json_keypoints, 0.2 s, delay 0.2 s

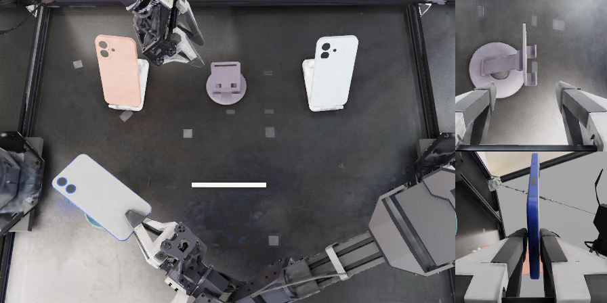R -84 148 165, 61 79 10, 14 -23 96, 9. L 220 54 144, -24 -66 -71, -95 0 32, 49. Camera -160 -7 805, 28 1 -96, 0 -100 -1
{"right": {"points": [-157.5, 54.0, 153.3, -86.6, 151.9, 151.4, -82.4, 145.1, 179.5]}, "left": {"points": [249.2, 132.8, 229.1, 187.5, 53.5, 154.9, 253.2, 53.8, 132.4]}}

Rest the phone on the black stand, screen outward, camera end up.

{"right": {"points": [-146.5, 26.3, 183.0, -85.7, 127.0, 208.7, -81.2, 117.8, 226.1]}, "left": {"points": [223.0, 158.5, 277.3, 153.3, 84.8, 204.3, 220.1, 70.6, 188.5]}}
